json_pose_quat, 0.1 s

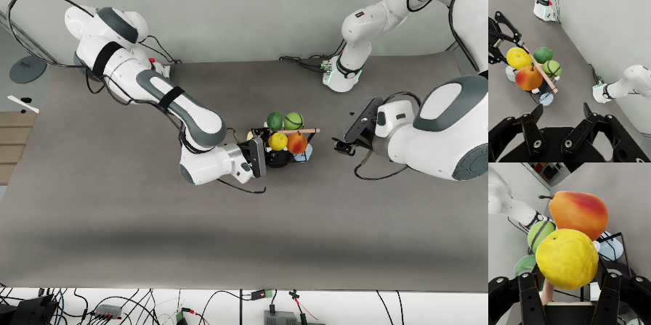R 471 125 260, -48 78 -40, 75 13 -65, 64. L 469 329 354, -62 -19 -76, -71 55 44, 88. Camera 797 35 936, -34 -4 -94, 0 100 -4
{"right": {"position": [0.471, 0.125, 0.260], "rotation": [0.544, -0.655, -0.520, -0.064], "gripper": 0.064}, "left": {"position": [0.469, 0.329, 0.354], "rotation": [0.338, 0.467, -0.813, -0.079], "gripper": 0.088}}

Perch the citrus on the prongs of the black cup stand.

{"right": {"position": [0.470, 0.121, 0.257], "rotation": [0.542, -0.657, -0.521, -0.062], "gripper": 0.023}, "left": {"position": [0.468, 0.329, 0.354], "rotation": [0.335, 0.468, -0.814, -0.080]}}
